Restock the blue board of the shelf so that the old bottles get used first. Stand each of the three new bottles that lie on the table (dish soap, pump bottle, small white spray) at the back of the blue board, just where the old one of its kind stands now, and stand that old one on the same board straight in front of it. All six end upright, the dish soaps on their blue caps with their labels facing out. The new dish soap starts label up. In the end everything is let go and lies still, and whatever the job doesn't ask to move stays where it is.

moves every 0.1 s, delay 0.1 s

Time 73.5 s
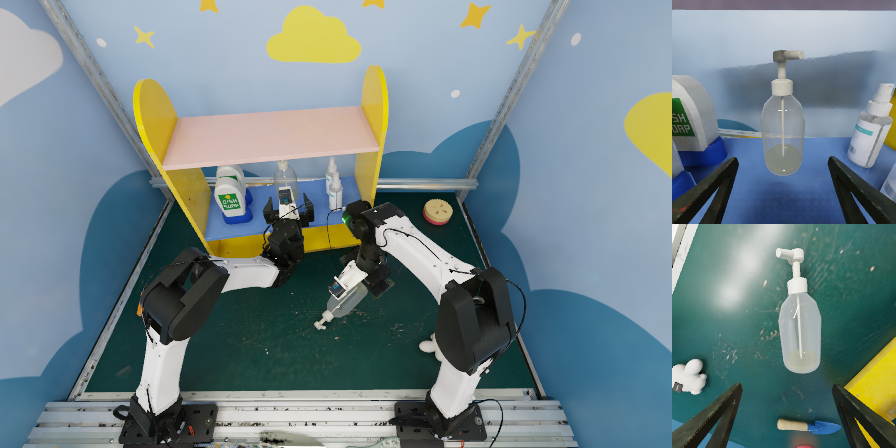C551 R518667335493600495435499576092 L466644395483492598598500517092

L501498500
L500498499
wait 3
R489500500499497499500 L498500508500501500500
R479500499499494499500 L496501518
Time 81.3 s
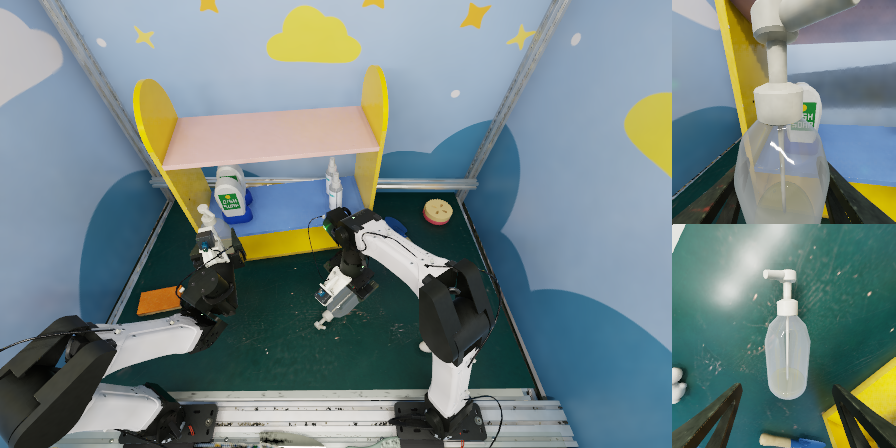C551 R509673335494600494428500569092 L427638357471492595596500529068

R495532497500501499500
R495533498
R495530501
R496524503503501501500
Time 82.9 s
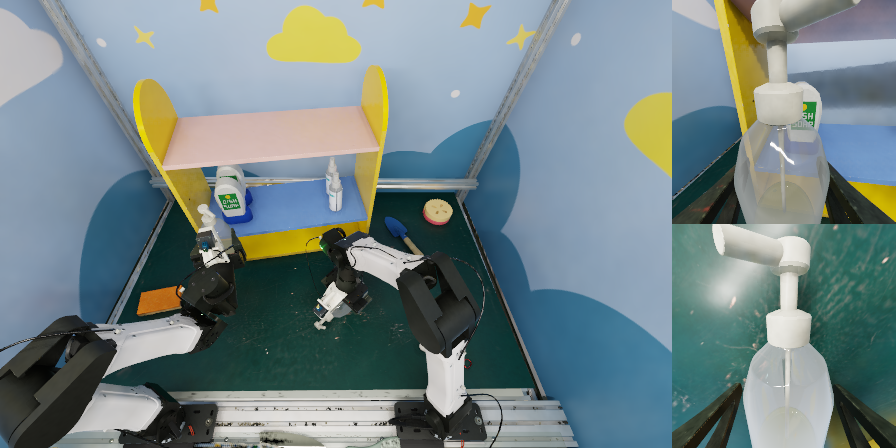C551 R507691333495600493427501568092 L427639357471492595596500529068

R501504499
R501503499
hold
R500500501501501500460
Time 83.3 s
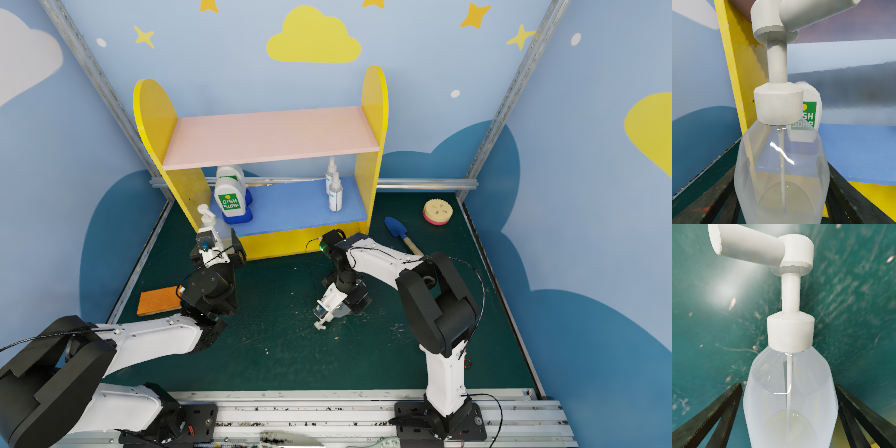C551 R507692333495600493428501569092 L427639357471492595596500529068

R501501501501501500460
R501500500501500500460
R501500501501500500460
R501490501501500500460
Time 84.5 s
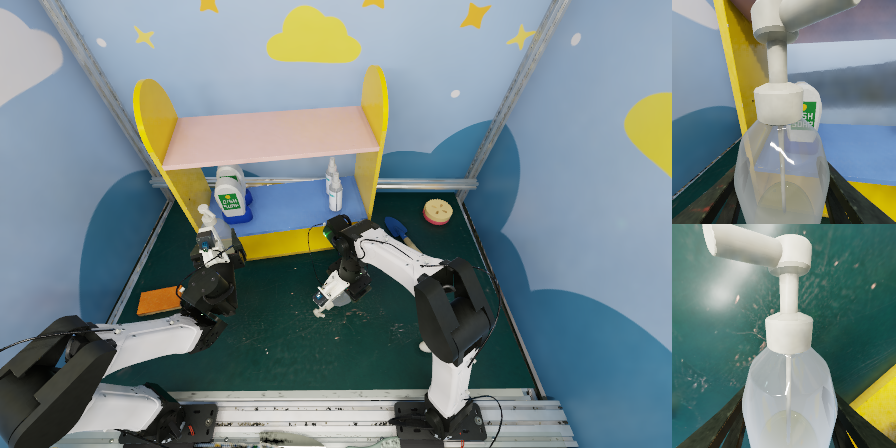C551 R507677336488599500436492576069 L427639357471492595596500529068

R483468513508519521490
R481468516509520523490
R479465520511520524490
R474464519512519525490
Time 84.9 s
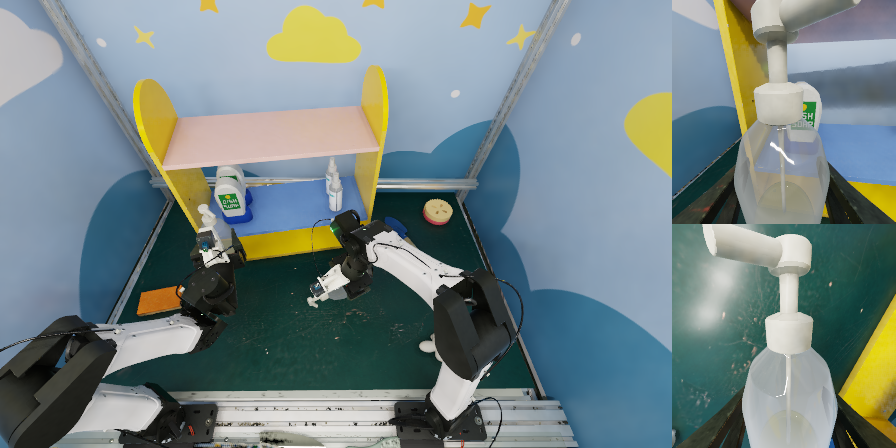C551 R505673338475596508453481586069 L427639357471492595596500529068

R470462518512517526490
R469462520513517527490
R471460522513518527490
R473459525515519527490
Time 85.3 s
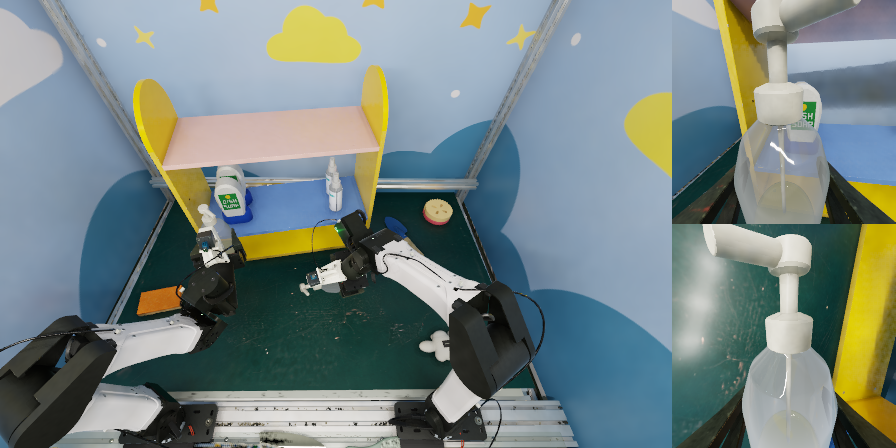C551 R502670340464591519472470591069 L427639357471492595596500529068

R475457529516520526490
R476455531517520527490
R476452533518521527490
R477450533519521528490
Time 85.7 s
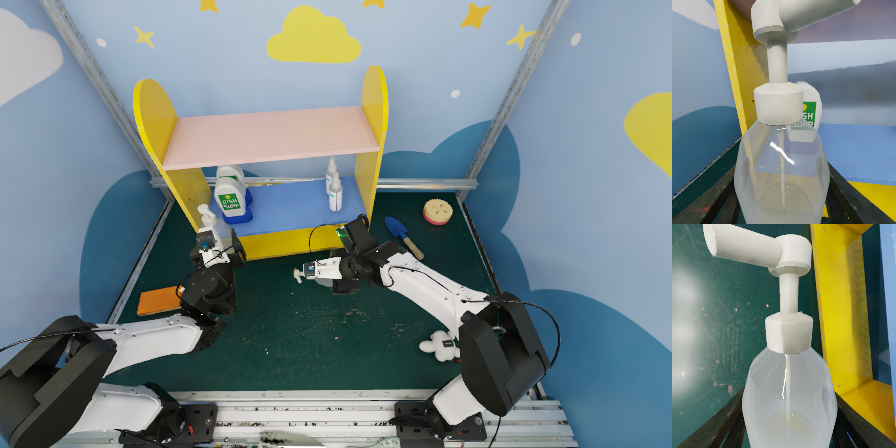C551 R497667344455582535499460592069 L427639357471492595596500529068

R476447533519521529490
R477444533520520530490
R478441533520520531490
R478444533520520530490
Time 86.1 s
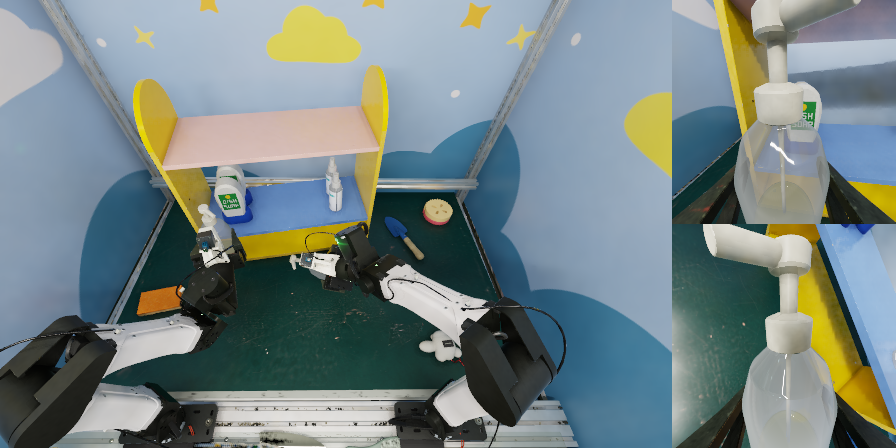C551 R493666348451571551524455586069 L427639357471492595596500529068

R478447533519520530490
R479444532520520531490
R481444531520520531490
R483444531520521532490
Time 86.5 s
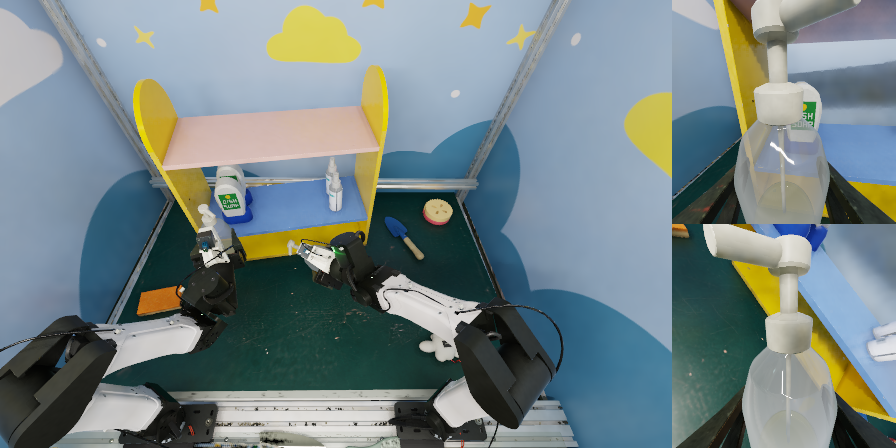C551 R490662353450557566547454575069 L427639357471492595596500529068

R484445530520520532490
R485443529520520533490
R487441528521520533490
R488438526521521534490
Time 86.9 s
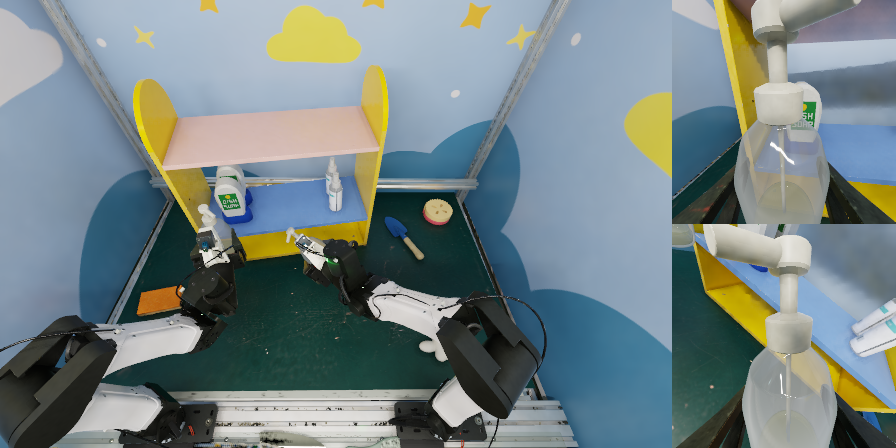C551 R486659358455542579568459561069 L427639357471492595596500529068

R490436525522521535490
R492435524522521535490
R493434523522520536490
R494431523522520537490
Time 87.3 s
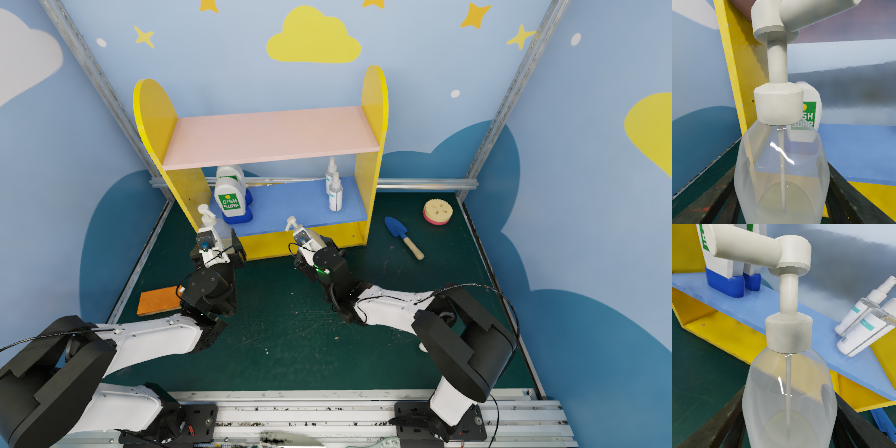C551 R483657361462529588582466546069 L427639357471492595596500529068

R493426522523520538490
R496428518521515533490
R498432515520513531490
R500438513519512529490
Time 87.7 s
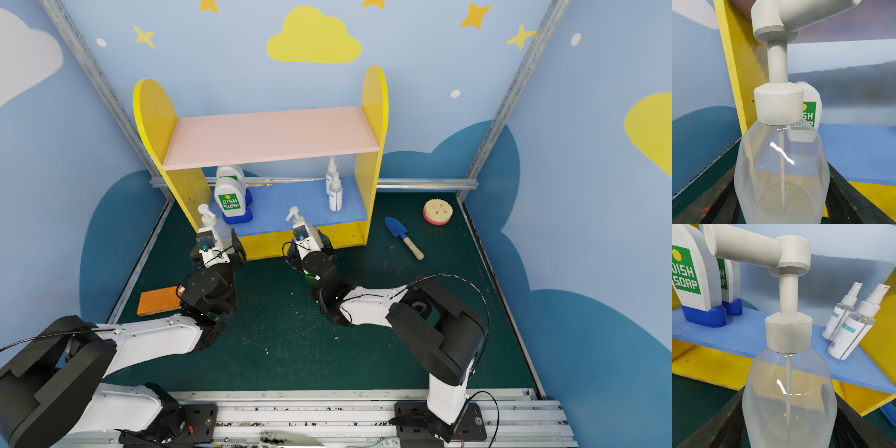C551 R481652366474512596594480528069 L427639357471492595596500529068

R498444512517510526490
R498449508515507522490
R500451505514504518490
R500451505513503516490
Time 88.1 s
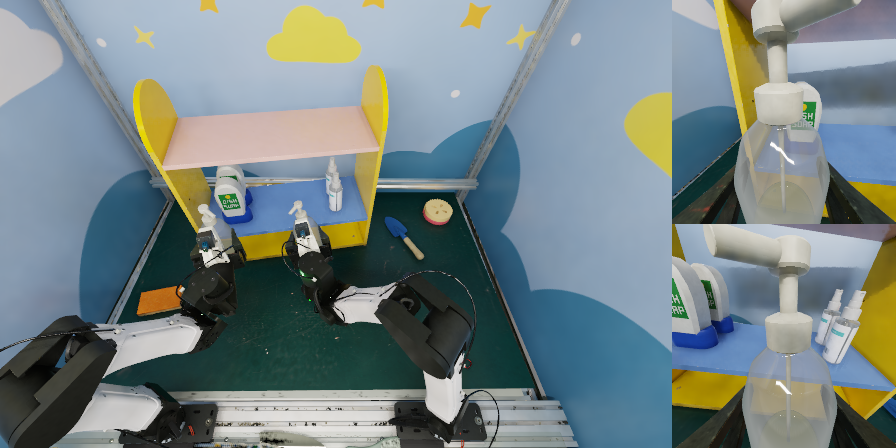C551 R481649368480505598597487520069 L427639357471492595596500529068

R499453505512502515490
R498456505512502514490
R498461503511501513490
R500471501508500510490
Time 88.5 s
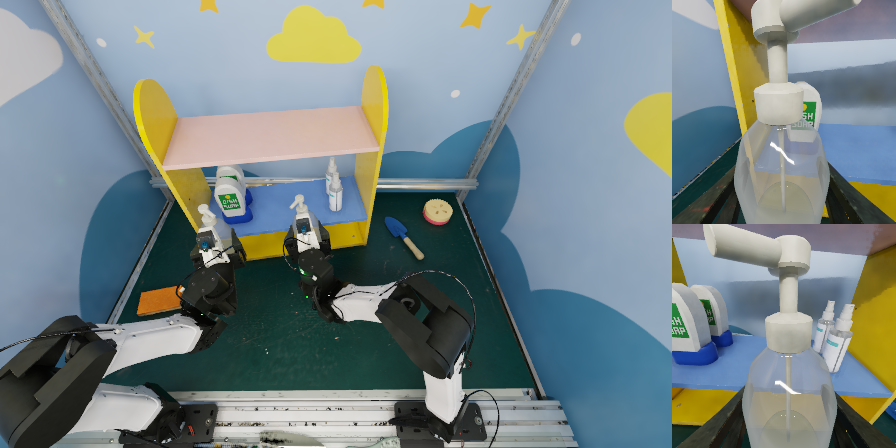C551 R480642369482498598598493518069 L427639357471492595596500529068

R501483500505500506490
R500490499503500504490
R500493500502500502490
R500495500
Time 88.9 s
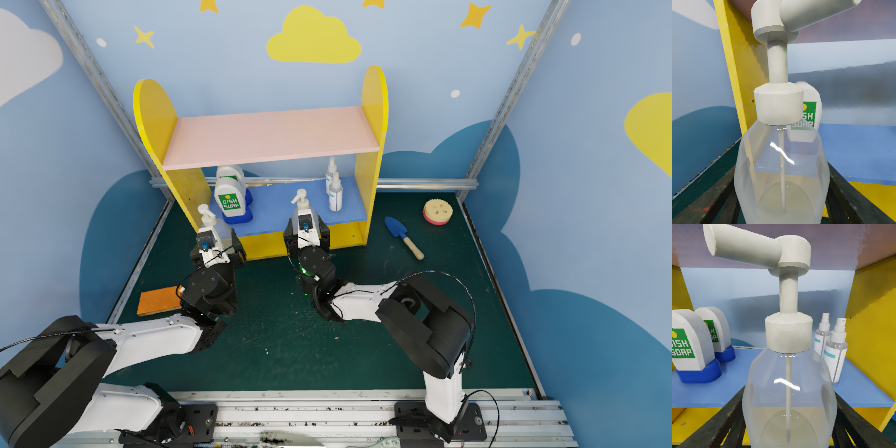C551 R480639369483493598599497517069 L427639357471492595596500529068

hold
hold
hold
R491498497502500500490
R483497494505500500490
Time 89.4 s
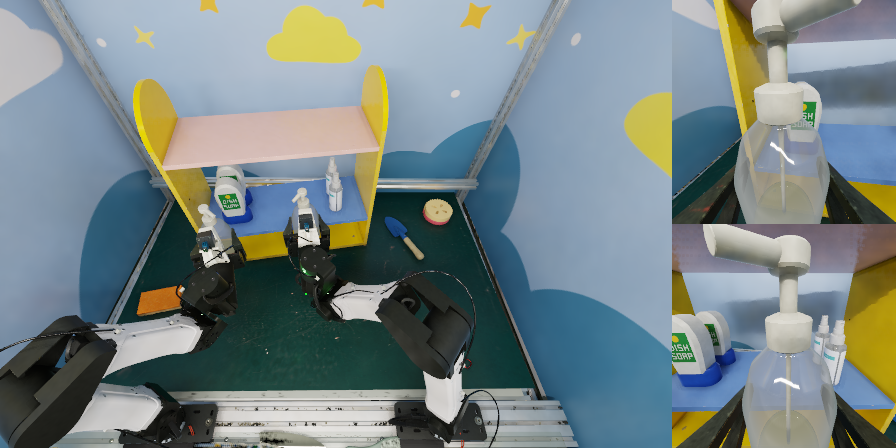C551 R480638369483492598599498517069 L427639357471492595596500529068

R471500493503500498490
R465508493500500495490
R474510511499500495490
R486510529498500496490
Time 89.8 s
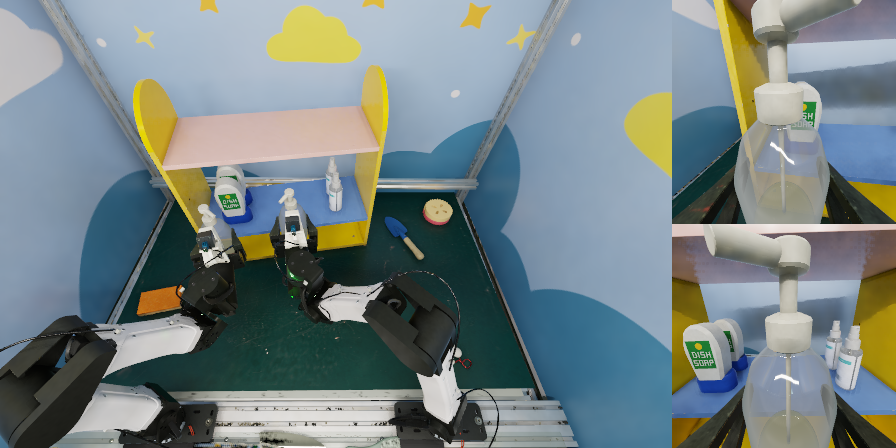C551 R469635367481487597598501519069 L427639357471492595596500529068

R495513536497500496490
R498516543497499495490
R493517543496498495490
R488517544496497495490
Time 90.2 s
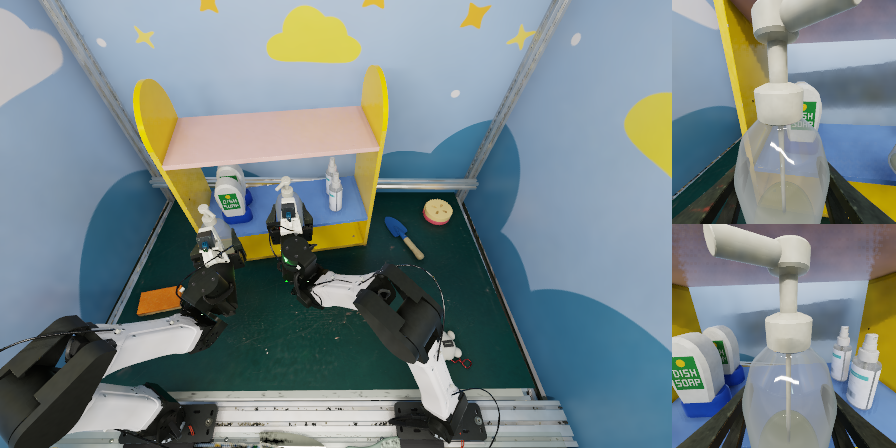C551 R469634380485485598599502516069 L427639357471492595596500529068

R486519545496496495490
R487520545495496494490
R489521541495497494490
R489522541495497494490
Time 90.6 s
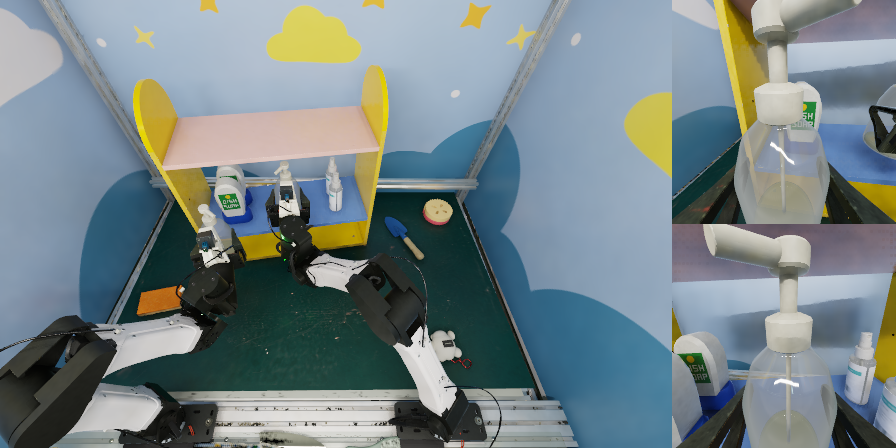C551 R466634394484485598599502516069 L427639357471492595596500529068

R489523542495497494490
R490523535495497495490
R492526533494498494490
R493527531494499495490
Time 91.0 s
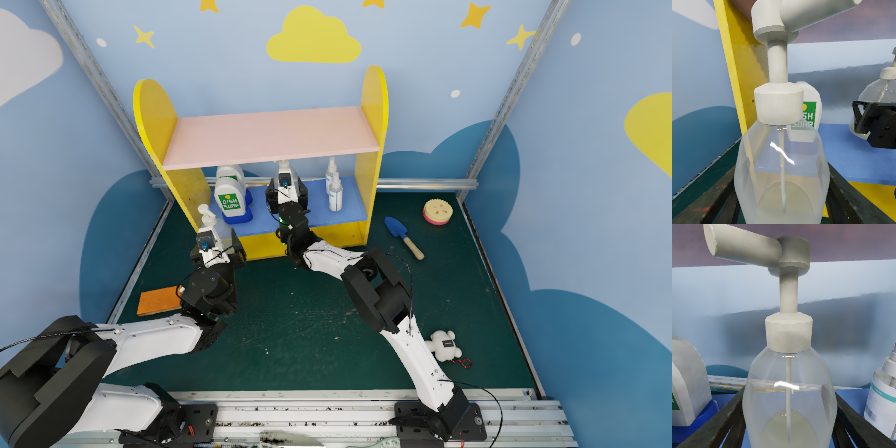C551 R464636405484485598599501517069 L427639357471492595596500529068

R491525526496499496490
R492524519496498496490
R494523512496498496490
R495519508497498497490
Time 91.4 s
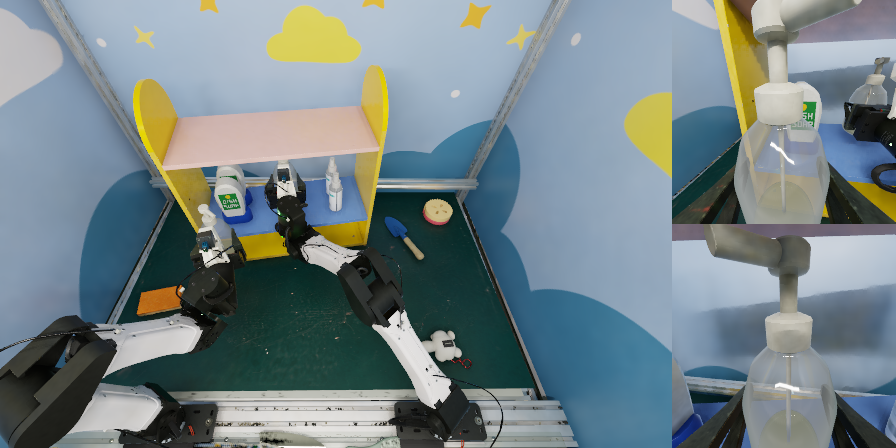C551 R462639411484486598599501517069 L427639357471492595596500529068

R497514506497499498490
R498513505498499498490
R499513504497499497490
R499513504497499497490
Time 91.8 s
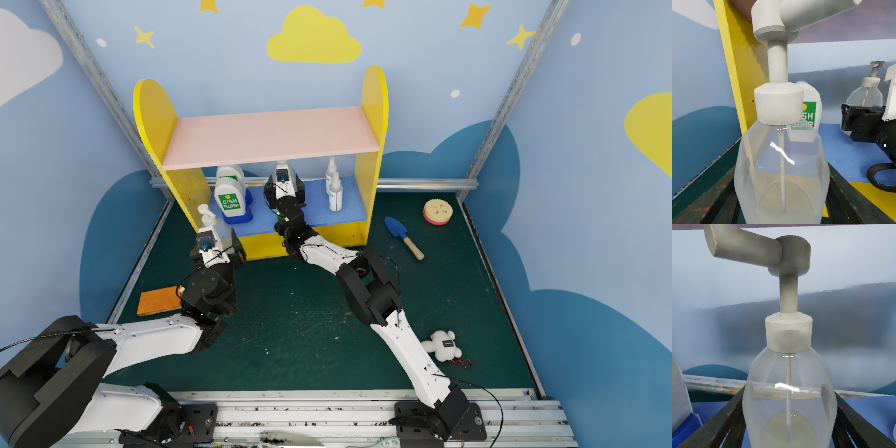C551 R461639412483485598599501517069 L427639357471492595596500529068

R499514504497499497490
R499514504497499497490
R500513504497499497525
R500510503498499498525
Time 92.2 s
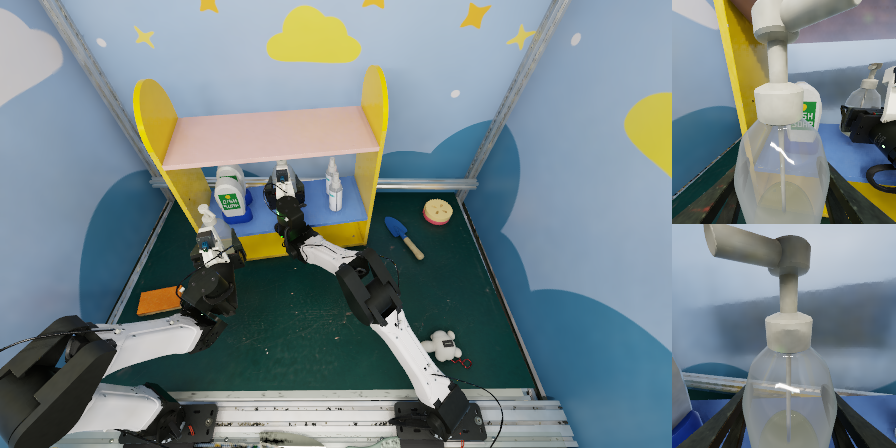C551 R461642412483487598598500518070 L427639357471492595596500529068

R501505502499500499522
R500504501
R499502492499501500500
R499498484500501501500
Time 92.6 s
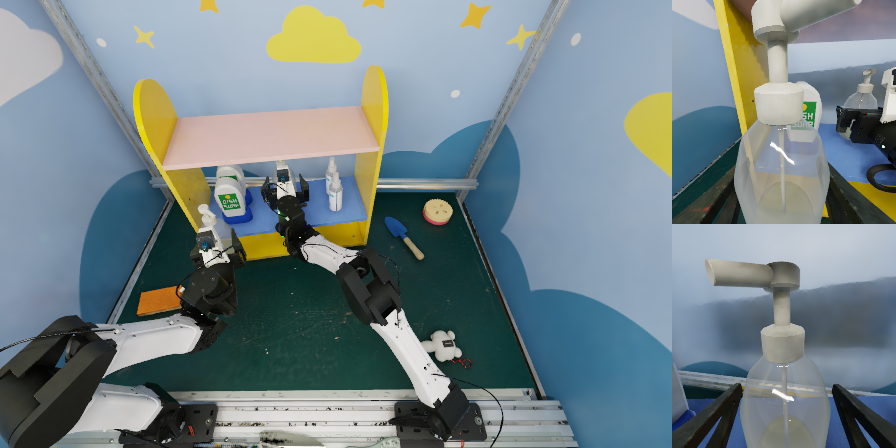C551 R461641413482487598598500518092 L427639357471492595596500529068

R501499476
R505493471
R506475460503502502500
R508461453506502503500
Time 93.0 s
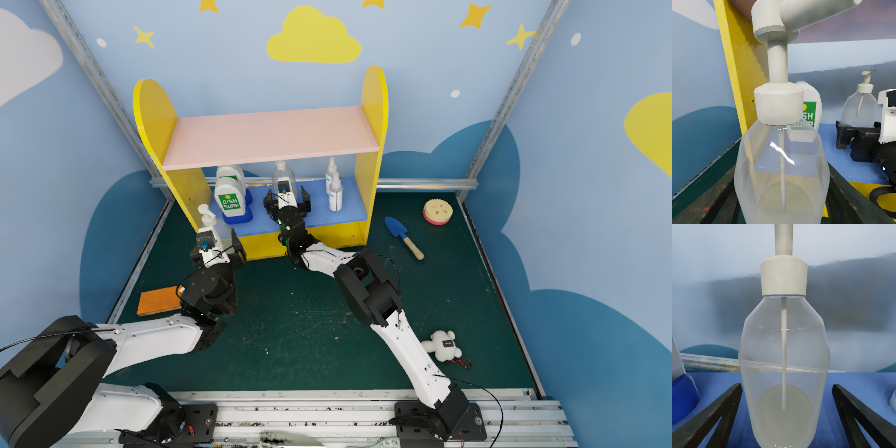C551 R462651407482493598598497518092 L427639357471492595596500529068

R512461448507502503500
R515464448507502504500
R516469461506502504500
R526471470505502505500
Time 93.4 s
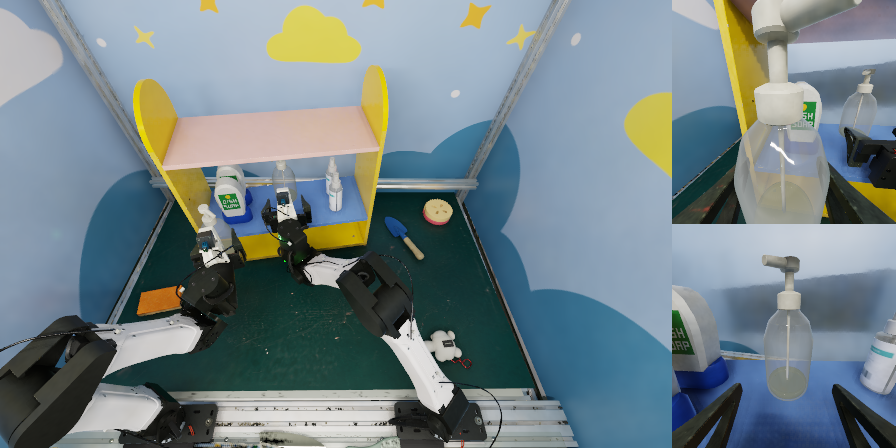C551 R464647393481492598598497519092 L427639357471492595596500529068

R536473474505500506500
R532476478504500505500
R536474481505500506500
R538474481505500506500
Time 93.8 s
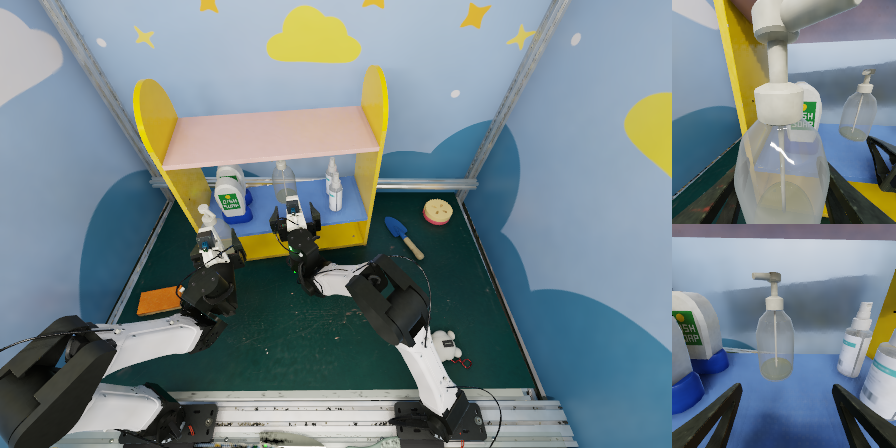C551 R472645387481491598598497519092 L427639357471492595596500529068

R538480479504500504500
R540479480505500504500
R542479480505499505500
R544482480505499504500
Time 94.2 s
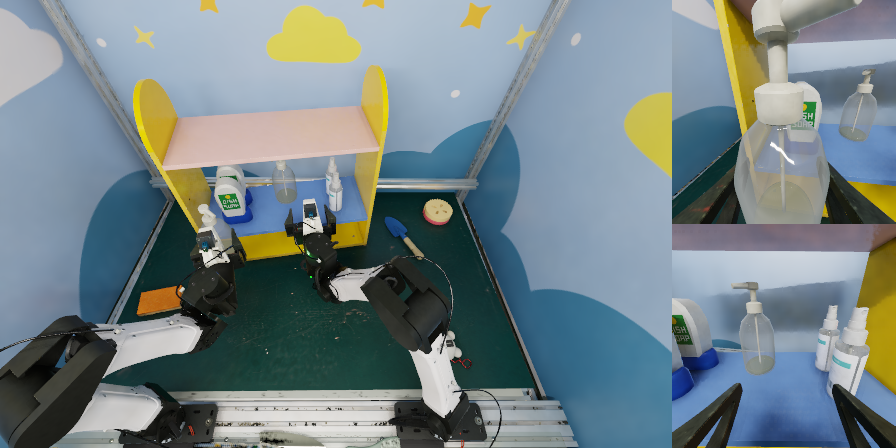C551 R483645383482492598598497518092 L427639357471492595596500529068

R545482481505499504500
R544481481505499504500
R542483480504499504500
R539483481504499504500
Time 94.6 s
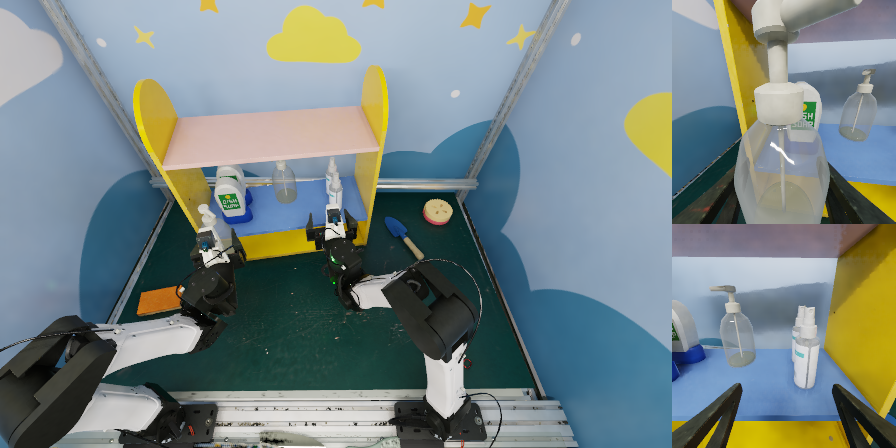C551 R499644379483492598598498517092 L427639357471492595596500529068

R534485482505498503500
R529487484504498503500
R524489485504498502500
R519489486504498502500
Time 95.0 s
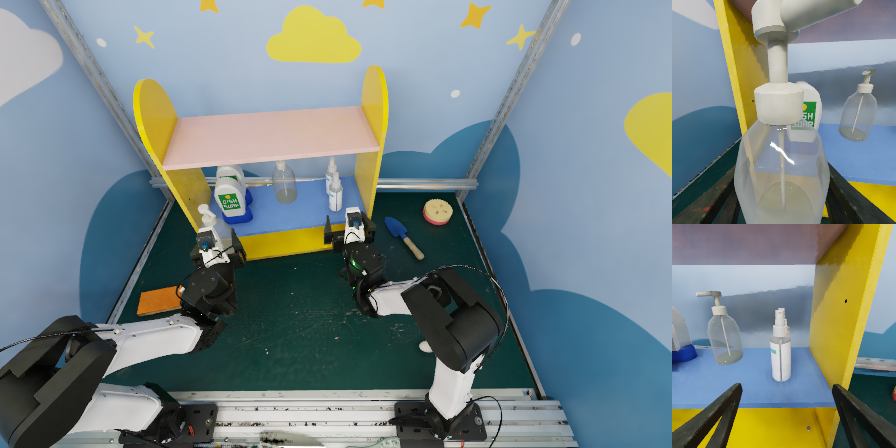C551 R509643376483491598598499517092 L427639357471492595596500529068

R512488488504499502500
R511490489503499502500
R511491490503499502500
R513493490502500502500
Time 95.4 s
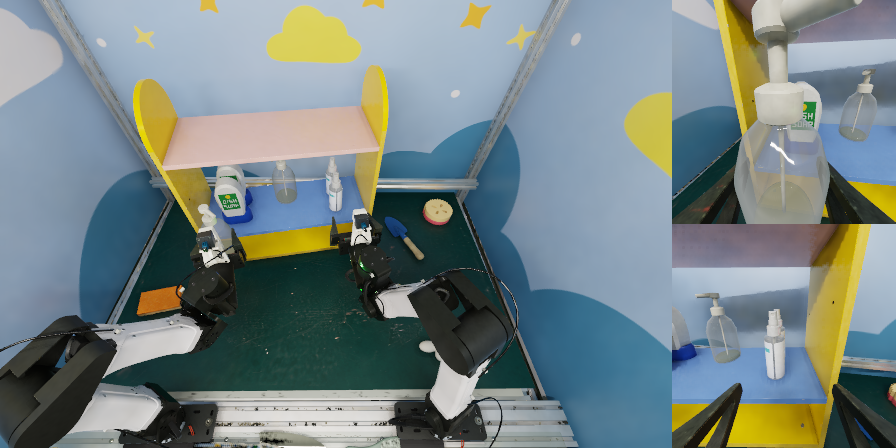C551 R512643375481490598598498518092 L427639357471492595596500529068

R513493491
R512493490502500501500
R513493490
R511492491
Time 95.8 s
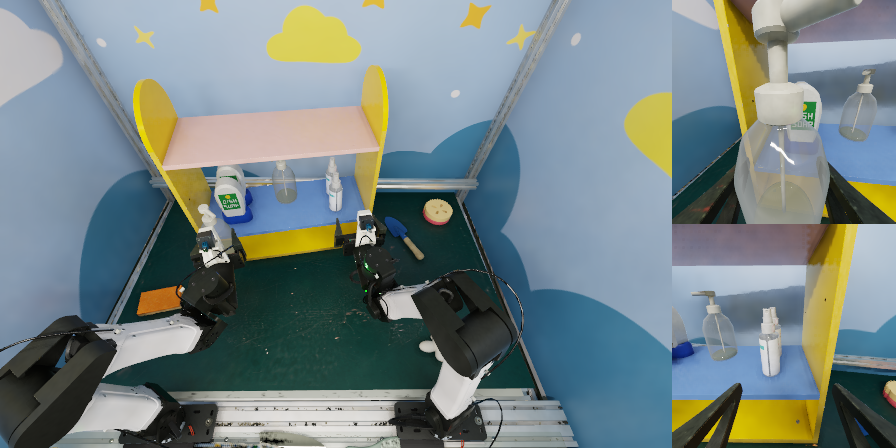C551 R515644374482491598598498518092 L427639357471492595596500529068

R507492491
R504492491
R504492491
R504492491
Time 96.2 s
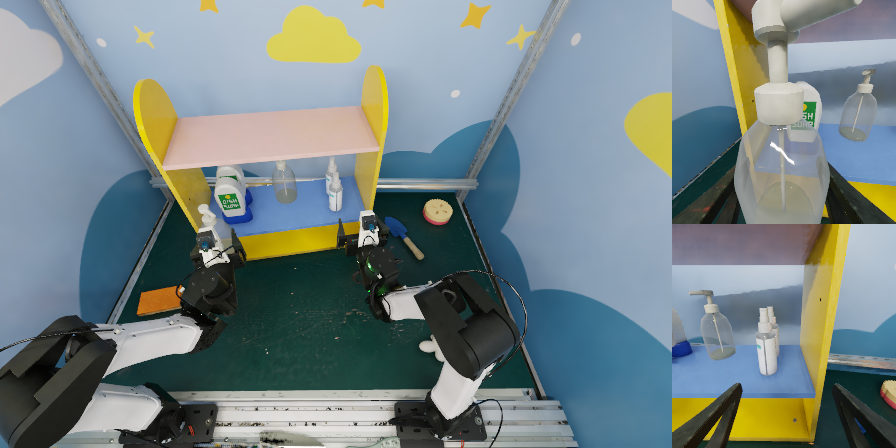C551 R516644374482491598598498518092 L427639357471492595596500529068

R504492491
R503492493
R502493496
R501497498
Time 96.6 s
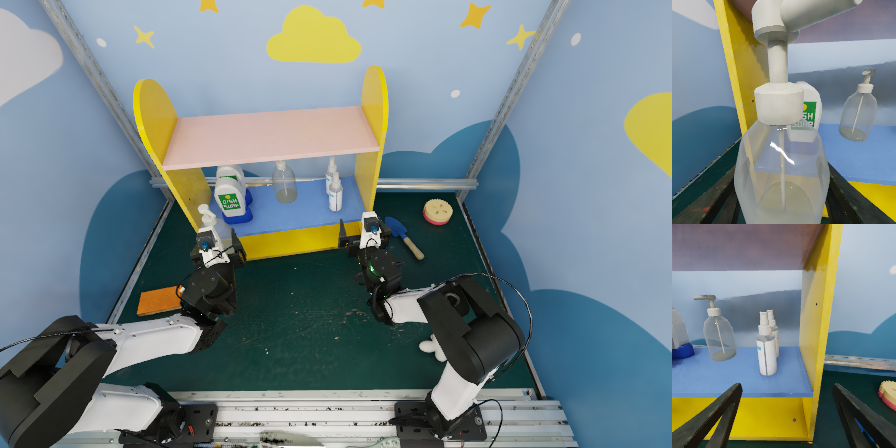C551 R517642372482488598598499518092 L427639357471492595596500529068

hold
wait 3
L511499505500501500490
L522498509
L534495516500503500490
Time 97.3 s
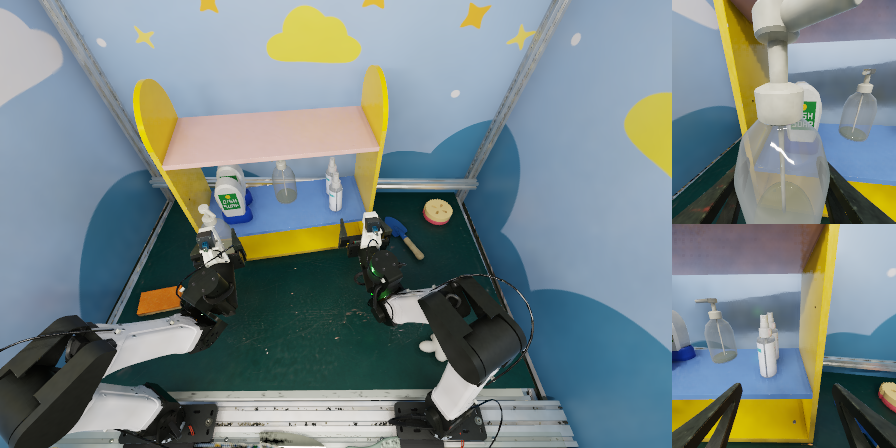C551 R517642372482488598598499518092 L427639357471493595596500529068

L542492519501503500490
L535492516501502500490
L534496516499501502490
L535499517498501502490
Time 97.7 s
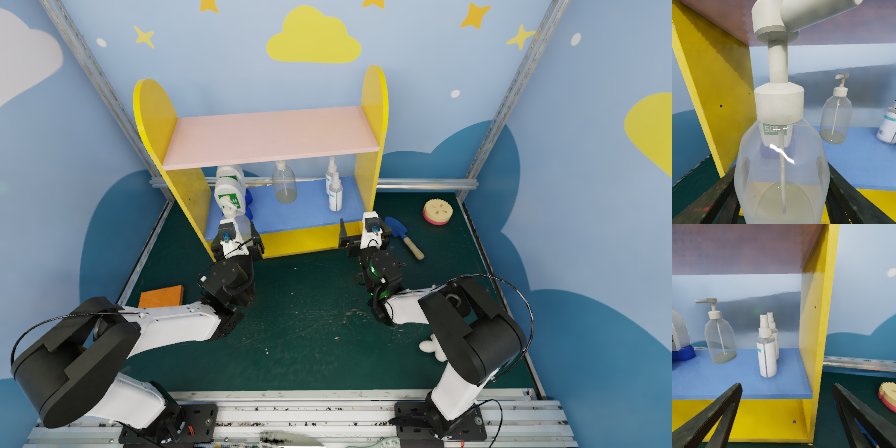C551 R517642372482488598598499518092 L440637363476492597597499524068

L539500519497501503490
L542501520497502503490
L542502520497502503490
L540502519498502503490
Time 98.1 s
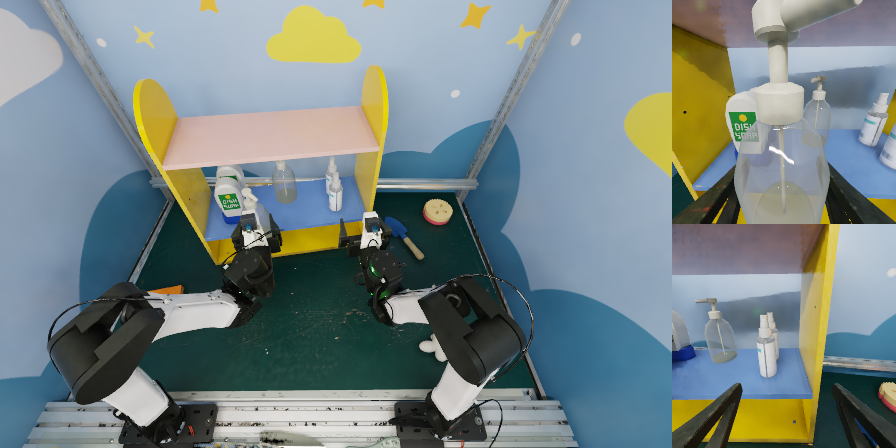C551 R517642372482488598598499518092 L453636369479492597598499521068

L540503522498503502490
L540504524498504501490
L541505526499506500490
L531505518499505501490
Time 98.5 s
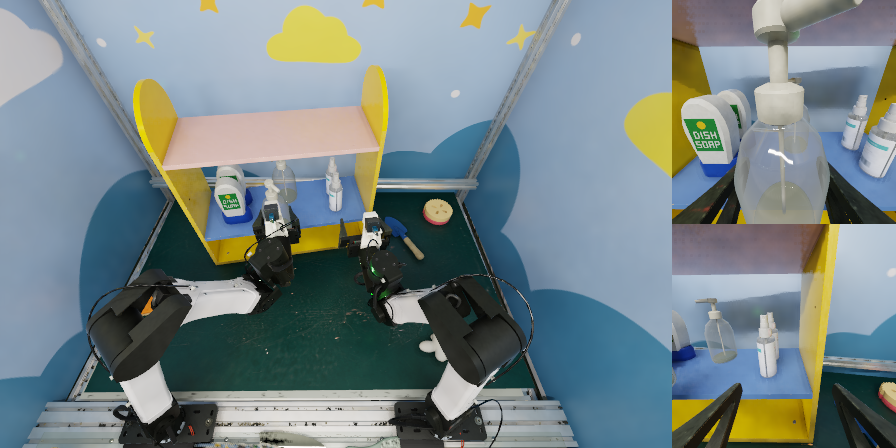C551 R517642372482488598598499518092 L464635377482491598598499518068

L519510523498504501490
L509513531498502502490
L506511532
L499512531500500501490
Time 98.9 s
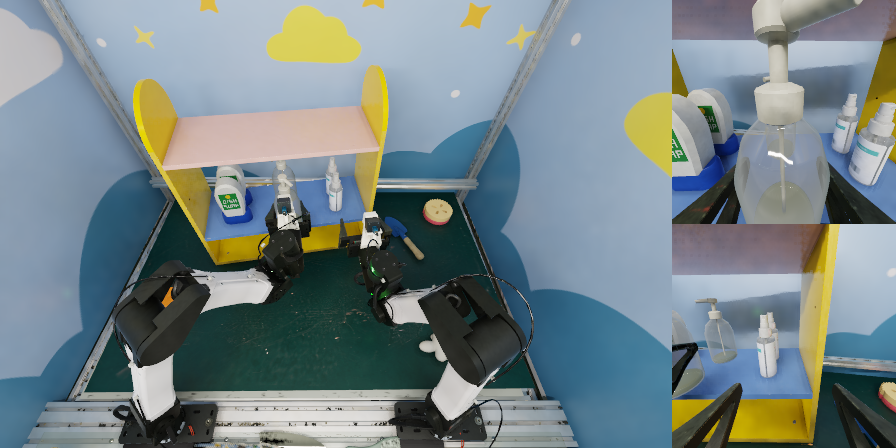C551 R517642372482488598598499518092 L468638384485492598599500515068

L496511527501499500490
L499512521
L500513516501500499490
L501507509
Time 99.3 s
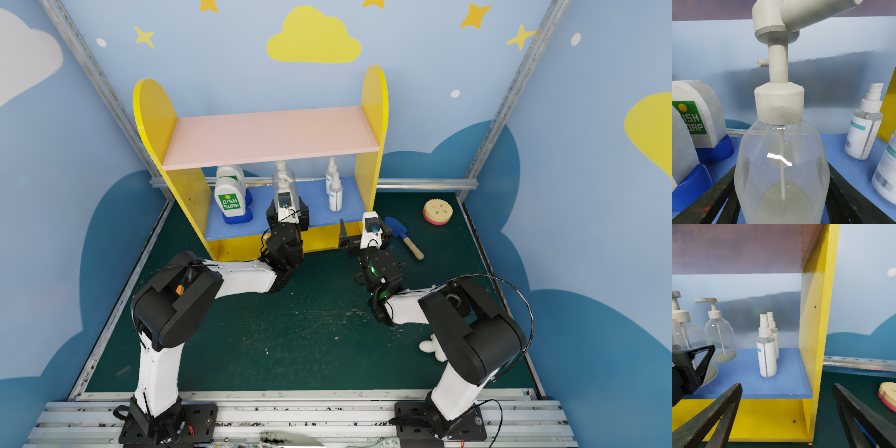C551 R517642372482488598598499518092 L466643391483492598598501517068

L503502506
L503502504
L503502504
L503502504
L503502504
